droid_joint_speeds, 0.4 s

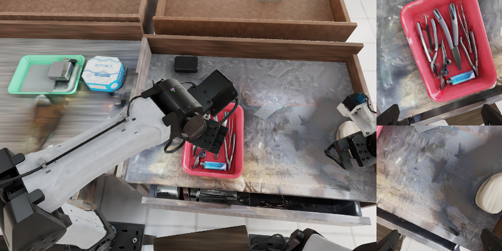R joints -34 79 69 -70 -18 -58, 251 -351 158, 32 17 -93, 44 -90 -1, 94. L joints -47 93 83 -64 -8 -25, 257 11 158, 28 -10 -95, -35 -94 0, 93. Camera 10 0 704, 44 6 -90, 8 -100 -3

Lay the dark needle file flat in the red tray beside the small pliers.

[0.00, 0.00, 0.00, 0.00, 0.00, 0.00, 0.00, 0.01, -0.01, -0.02, 0.01, 0.01, 0.01, 0.00]
